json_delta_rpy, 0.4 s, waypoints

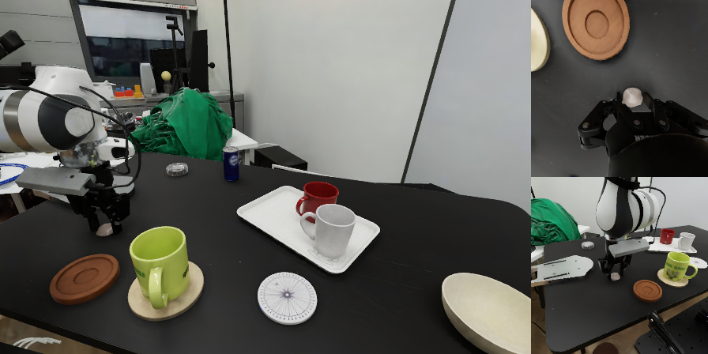R 443 192 12, -2 0 -100, 0 100 0, 57. Camera 33 -261 392, 89 17 -43, 20 -98 3

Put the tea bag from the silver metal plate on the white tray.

{"arm": {"position": {"x": 3.0, "y": 2.6, "z": -2.5}, "rotation": {"roll": 0.0, "pitch": -1.3, "yaw": -0.3}}}
